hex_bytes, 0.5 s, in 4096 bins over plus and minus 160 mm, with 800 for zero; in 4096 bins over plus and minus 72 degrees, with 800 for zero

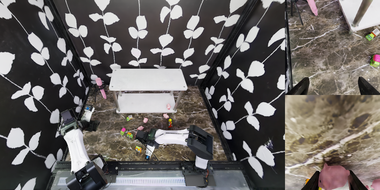R 83 884 276, 10 96 27, -94 0 35, 47. L -319 726 356, 15 77 62, 97 1 -25, 80. Camera 906, 1 78 63, 100 -1 0

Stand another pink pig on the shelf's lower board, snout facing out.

7FC7F980F8047FB7FE95B8008008008008008001FD
